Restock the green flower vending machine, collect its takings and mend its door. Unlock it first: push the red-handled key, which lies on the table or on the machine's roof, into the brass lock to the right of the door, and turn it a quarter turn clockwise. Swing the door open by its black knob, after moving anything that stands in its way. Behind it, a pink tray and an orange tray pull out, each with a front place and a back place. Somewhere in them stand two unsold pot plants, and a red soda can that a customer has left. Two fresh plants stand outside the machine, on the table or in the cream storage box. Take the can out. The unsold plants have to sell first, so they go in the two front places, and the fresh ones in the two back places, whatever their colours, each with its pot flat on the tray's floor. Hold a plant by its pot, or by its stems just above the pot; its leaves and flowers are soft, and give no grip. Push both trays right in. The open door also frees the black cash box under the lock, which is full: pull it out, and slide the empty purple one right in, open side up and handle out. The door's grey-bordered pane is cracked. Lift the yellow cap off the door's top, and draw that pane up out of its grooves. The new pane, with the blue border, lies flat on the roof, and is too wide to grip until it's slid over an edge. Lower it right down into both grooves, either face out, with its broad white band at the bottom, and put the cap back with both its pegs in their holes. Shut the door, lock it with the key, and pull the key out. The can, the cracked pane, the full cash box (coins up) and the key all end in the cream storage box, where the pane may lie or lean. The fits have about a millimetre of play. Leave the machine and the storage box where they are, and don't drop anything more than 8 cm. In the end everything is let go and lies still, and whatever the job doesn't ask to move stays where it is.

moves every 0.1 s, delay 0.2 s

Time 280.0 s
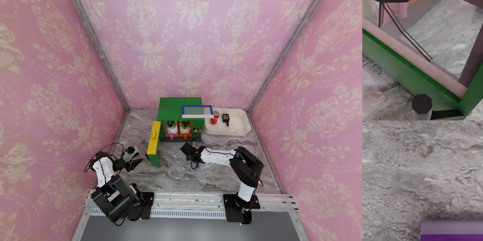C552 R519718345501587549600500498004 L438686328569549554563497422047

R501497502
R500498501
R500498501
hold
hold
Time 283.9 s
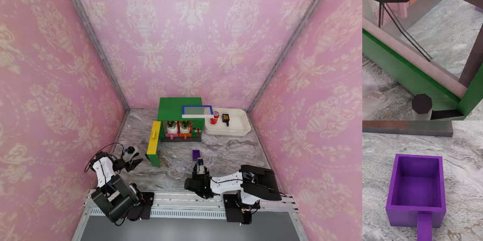C552 R527710323501545589600497500036 L438686328569549554563497422047

R503511502
R504510502
R504509502
R506511503
R506513503
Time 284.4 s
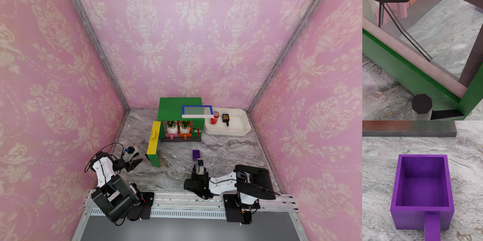C552 R526712324500543590600501499036 L438686328569549554563497422047

R506512503
R505509502
R505506500
R505505500
R506505499
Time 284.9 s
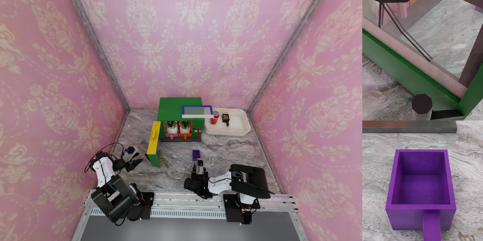C552 R526715325501542591600502499036 L438686328569549554563497422047

R506505499
R507506499500500497500
R506505500
R504503500
hold
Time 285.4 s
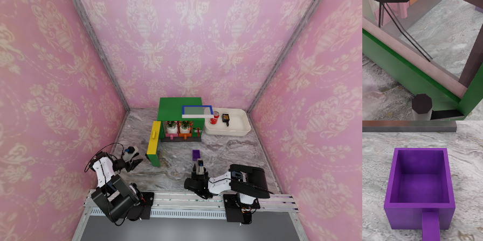C552 R526715325501542591600501499036 L438686328569549554563497422047

hold
hold
R500499500501500500464
R500500500500500500464
R500500500500500500485
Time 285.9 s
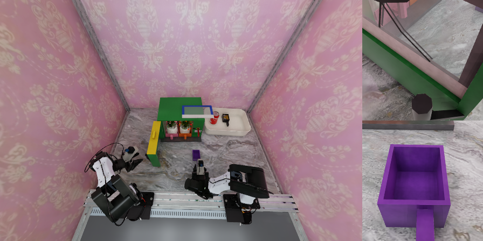C552 R527716325501542591600500499026 L438686328569549554563497422047

R500501500500500500489
R500501500500500500489
R500500500500500500489
R500491503
R501481507
